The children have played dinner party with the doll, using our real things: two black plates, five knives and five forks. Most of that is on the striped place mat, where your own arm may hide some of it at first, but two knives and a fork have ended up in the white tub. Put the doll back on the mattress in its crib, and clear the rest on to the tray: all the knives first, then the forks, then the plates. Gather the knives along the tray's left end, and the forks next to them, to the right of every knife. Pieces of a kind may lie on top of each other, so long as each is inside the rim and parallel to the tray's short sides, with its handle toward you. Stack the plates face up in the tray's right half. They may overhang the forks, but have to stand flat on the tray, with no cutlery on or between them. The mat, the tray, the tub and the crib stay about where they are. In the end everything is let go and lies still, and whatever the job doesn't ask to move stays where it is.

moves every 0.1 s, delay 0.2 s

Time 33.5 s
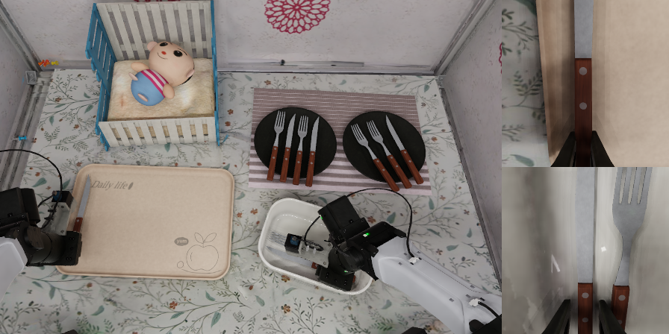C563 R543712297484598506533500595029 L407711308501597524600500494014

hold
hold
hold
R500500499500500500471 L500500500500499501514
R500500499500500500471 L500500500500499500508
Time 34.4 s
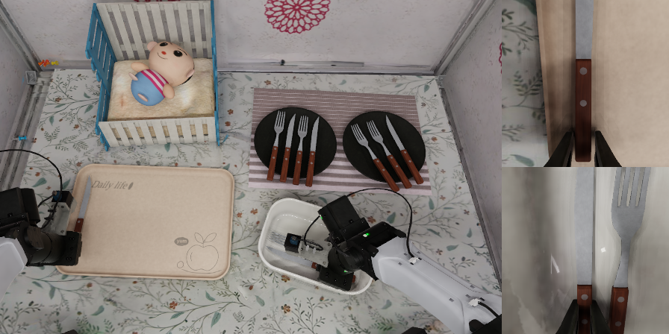C563 R543712298483598506533500595013 L407711308501597524600500494022

hold
R500485500 L500487500
R500470500 L500474500
R500447501 L502456503501499500500
R498430503 L503442506503498499500
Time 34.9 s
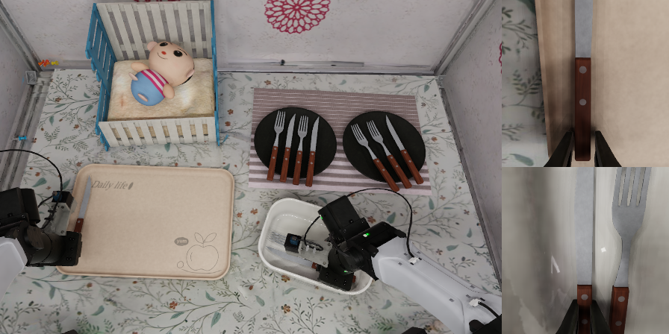C563 R543711297483598505533500595013 L407710307501597523600500494022

R500432500 L509453508505496496505
R503442493 L515470507505495492505
R506452489495500498490 L521485507505494489500
R506465489496500498490 L517490507504495491500
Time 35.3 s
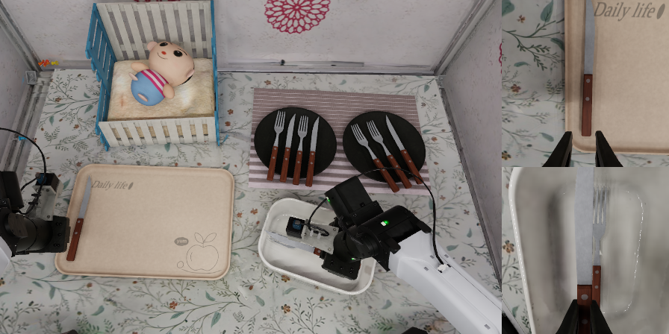C563 R541692301481598510533496594013 L406695312500595530600501497025

R499464497497504502490 L518487515508494490505
R492463504498508506490 L519486521512493489505
R489464508500509507490 L518485523513494490500
R483476515500514511490 L522484526514493488505
